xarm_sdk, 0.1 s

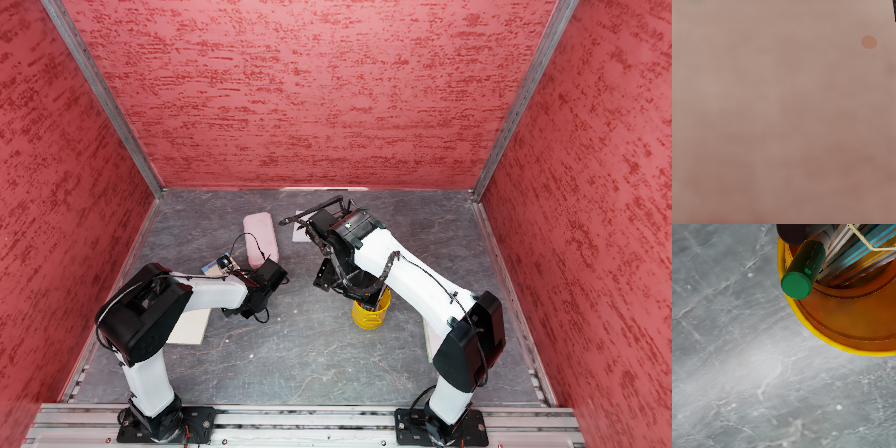R 233 -95 197, 3 -2 -100, -37 -93 1, 93. L 336 213 22, 53 48 -70, 68 -74 0, 92. Camera -114 -62 882, 63 0 -78, 1 -100 1
right.set_servo_cartesian([233.4, -95.3, 196.7, 179.7, -2.2, -21.6])
right.set_gripper_position(846)
left.set_servo_cartesian([335.7, 212.8, 21.9, -179.9, -45.7, 42.4])
left.set_gripper_position(835)

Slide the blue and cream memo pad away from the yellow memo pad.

right.set_servo_cartesian([233.3, -95.5, 196.9, 179.7, -2.3, -21.6])
right.set_gripper_position(850)
left.set_servo_cartesian([334.9, 213.8, 17.8, -179.4, -44.9, 41.6])
left.set_gripper_position(850)
